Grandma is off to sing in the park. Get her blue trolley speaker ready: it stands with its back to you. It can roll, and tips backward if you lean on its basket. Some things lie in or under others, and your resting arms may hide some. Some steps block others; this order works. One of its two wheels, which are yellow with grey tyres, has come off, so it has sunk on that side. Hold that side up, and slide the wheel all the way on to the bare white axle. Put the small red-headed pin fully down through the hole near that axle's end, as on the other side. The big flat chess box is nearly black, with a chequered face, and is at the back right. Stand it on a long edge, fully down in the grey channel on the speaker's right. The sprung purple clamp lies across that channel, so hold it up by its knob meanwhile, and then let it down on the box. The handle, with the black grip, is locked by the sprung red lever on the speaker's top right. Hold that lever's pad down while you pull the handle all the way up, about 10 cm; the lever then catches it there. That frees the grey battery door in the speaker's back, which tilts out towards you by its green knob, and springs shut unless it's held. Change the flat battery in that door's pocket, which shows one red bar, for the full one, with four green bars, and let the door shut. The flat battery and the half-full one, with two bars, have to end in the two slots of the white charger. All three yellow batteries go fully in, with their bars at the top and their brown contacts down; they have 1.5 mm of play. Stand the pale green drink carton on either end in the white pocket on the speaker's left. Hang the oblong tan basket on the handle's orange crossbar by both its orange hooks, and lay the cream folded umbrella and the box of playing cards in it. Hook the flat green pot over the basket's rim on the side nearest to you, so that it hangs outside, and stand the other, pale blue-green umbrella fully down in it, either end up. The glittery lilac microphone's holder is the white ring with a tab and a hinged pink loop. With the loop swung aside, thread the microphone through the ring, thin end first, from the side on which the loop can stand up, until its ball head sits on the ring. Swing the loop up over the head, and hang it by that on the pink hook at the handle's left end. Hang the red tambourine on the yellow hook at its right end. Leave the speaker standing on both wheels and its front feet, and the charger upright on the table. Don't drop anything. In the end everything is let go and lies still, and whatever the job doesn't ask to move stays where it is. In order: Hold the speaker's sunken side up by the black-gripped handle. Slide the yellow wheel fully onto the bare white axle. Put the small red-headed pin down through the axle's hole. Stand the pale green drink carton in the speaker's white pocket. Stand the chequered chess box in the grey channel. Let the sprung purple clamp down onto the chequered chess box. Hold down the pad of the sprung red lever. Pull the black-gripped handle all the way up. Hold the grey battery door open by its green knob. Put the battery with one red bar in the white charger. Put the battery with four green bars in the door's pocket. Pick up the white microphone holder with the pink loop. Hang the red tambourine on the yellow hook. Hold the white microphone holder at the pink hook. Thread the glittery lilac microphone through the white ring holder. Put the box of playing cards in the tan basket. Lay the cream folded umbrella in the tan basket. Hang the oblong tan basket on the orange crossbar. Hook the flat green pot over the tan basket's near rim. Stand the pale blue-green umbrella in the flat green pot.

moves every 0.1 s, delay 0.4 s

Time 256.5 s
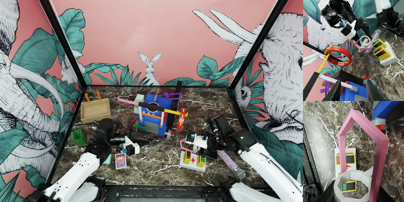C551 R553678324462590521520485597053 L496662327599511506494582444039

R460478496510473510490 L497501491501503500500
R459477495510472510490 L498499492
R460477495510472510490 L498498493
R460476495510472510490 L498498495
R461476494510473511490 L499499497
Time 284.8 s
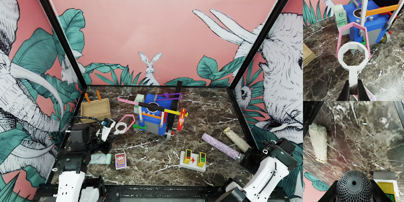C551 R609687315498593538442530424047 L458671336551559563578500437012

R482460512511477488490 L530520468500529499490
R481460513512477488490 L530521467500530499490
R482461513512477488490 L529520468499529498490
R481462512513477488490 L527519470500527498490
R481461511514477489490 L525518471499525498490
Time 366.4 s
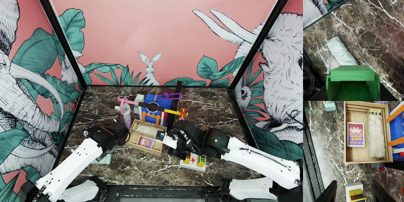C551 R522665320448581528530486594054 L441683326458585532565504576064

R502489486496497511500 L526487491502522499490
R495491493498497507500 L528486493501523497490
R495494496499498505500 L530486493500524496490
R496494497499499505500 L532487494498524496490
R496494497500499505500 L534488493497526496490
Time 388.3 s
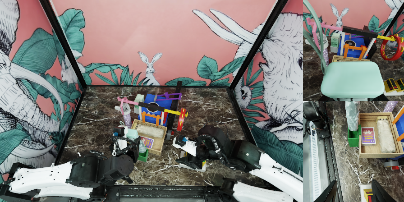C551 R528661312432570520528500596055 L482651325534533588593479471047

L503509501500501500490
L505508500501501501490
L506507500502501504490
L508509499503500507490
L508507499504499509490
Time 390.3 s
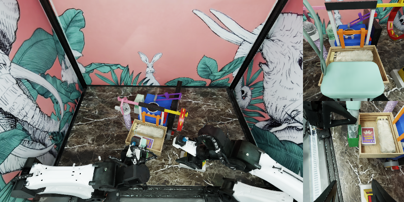C551 R528661312432570520528500596055 L488665324528537588595502469047

hold
hold
L500505500
L500512500
L500517500
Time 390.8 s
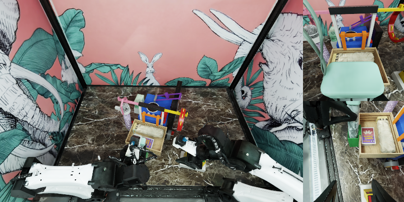C551 R528661312432570520528500596055 L488663324527536589595502470047

L500522500
L500519500
L500517500
L500515500
L500516500
L500513500
L500513500
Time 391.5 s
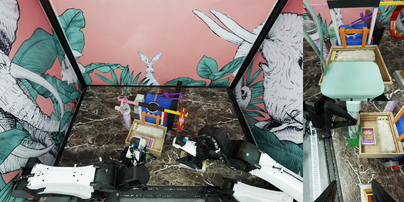C551 R528661312432570520528500596055 L488667324527536589596502470047

L500514500
L499515500
L499512500
L499509500
L500507500
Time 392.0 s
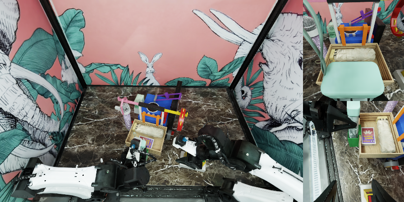C551 R528661312432570520528500596055 L488670324527535589596501470047

L499508500
L499508500
L499507500
L500504500
L500502500
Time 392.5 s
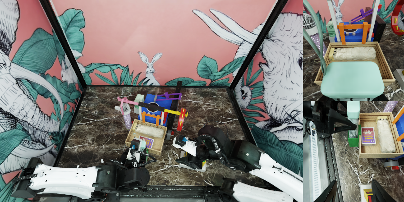C551 R528661312432570520528500596055 L488672324527535589596501470047

L500502500
hold
hold
hold
hold
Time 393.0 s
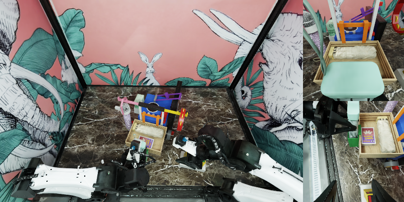C551 R528661312432570520528500596055 L488673324527535590596500471047

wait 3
L500501500500501501536
L500501499500501501536
L500502499499500501523
L500503499
L499504500
L500503500
hold
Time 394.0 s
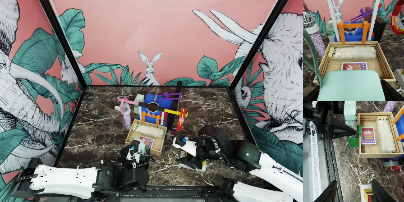C551 R528661312432570520528500596055 L488672324528535590595500470081

hold
L498495491
L496490483
L494486479
L489485482502498499500
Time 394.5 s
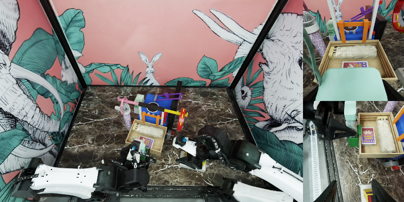C551 R528661312432570520528500596055 L488674324527536589596502470081

L485488486503496500500
L484489489503495500500
L486489493503495500500
L486489496504496500500
L487489497504497500500
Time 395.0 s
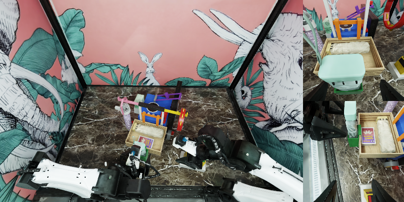C551 R528661312432570520528500596055 L488671316531538587594500466081

L490489496504498500500
L492488496504498500500
L492488496504498500500
L493489498504498500500
L494490500505499500500
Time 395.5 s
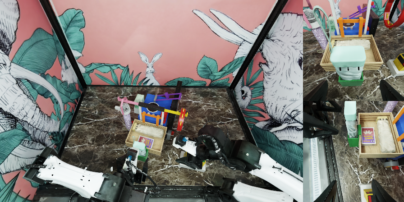C551 R528661312432570520528500596055 L485669311529539588595500469081

L495491502504499500500
L496491502504500501500
L497492502504500501500
L498492502505501502500
L499494502504501502500
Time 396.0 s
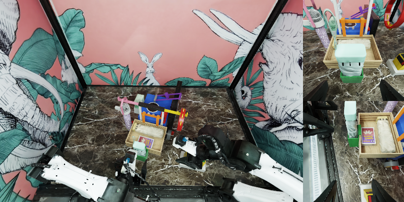C551 R528661312432570520528500596055 L484668310527539588596498471081

L500495502503501501500
L500497501
hold
hold
hold
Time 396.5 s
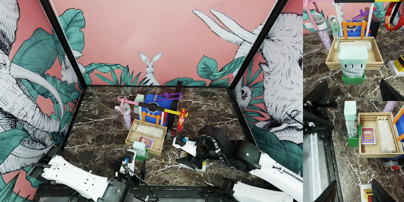C551 R528661312432570520528500596055 L484666310527536589596500471081

hold
hold
hold
hold
hold
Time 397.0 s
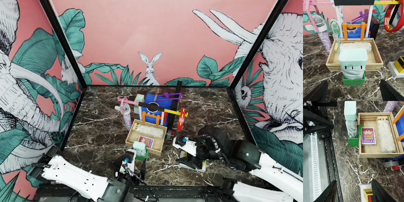C551 R528661312432570520528500596055 L484666310527535590596500471081

hold
hold
hold
hold
hold
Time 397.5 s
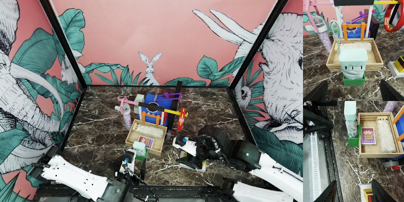C551 R528661312432570520528500596055 L484666310527535590596501470081

hold
hold
hold
hold
hold
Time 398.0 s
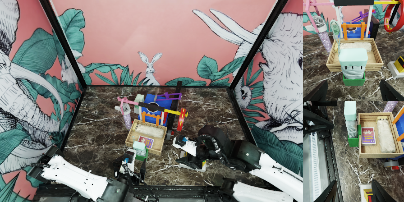C551 R528661312432570520528500596055 L484666310527535590596501470081

done
